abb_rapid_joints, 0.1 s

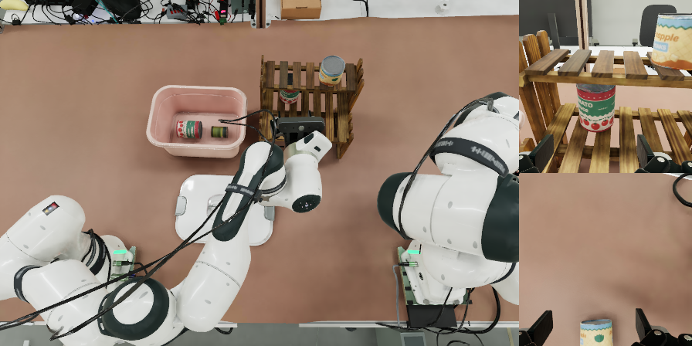R joints -79 -54 58 -167 25 124 103, 205 -736 193, -29 -28 -92, -45 89 -13, 90. L joints 50 -81 -104 -105 -13 153 -81, 420 -93 212, 93 1 -38, 1 -100 1, 89. Camera -78 6 1063, 33 1 -94, 0 -100 -1
T_ROB_R: MoveAbsJ [-78.9,-53.6,58.0,-166.8,25.2,123.6,103.1], vmax, fine, tool0;
T_ROB_R: g_MoveTo 89.6;
T_ROB_L: MoveAbsJ [49.8,-81.1,-103.6,-104.6,-12.9,153.0,-80.8], vmax, fine, tool0;
T_ROB_L: g_MoveTo 89.4;

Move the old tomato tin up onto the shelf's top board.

T_ROB_R: MoveAbsJ [-84.4,-35.3,46.3,-167.8,38.1,135.0,86.6], vmax, fine, tool0;
T_ROB_L: MoveAbsJ [49.6,-81.8,-103.7,-104.7,-12.5,152.6,-81.2], vmax, fine, tool0;
T_ROB_L: g_MoveTo 89.2;
